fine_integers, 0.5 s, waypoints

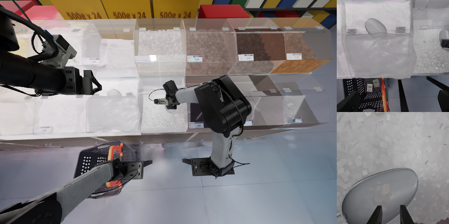R 411 -29 -33, 39 15 -91, 92 -2 39, 24. L 277 270 315, 48 -1 -88, -1 -100 0, 92. Camera 52 -1 570, 43 -3 -90, -4 -100 1
41105,-2880,-3303,20436,20682,5777,2376,27723,27022,31504,30377,-159,7715,9220

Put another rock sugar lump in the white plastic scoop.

31106,2069,-3257,22278,21958,2111,2442,27726,27019,31511,30375,-161,7721,9220
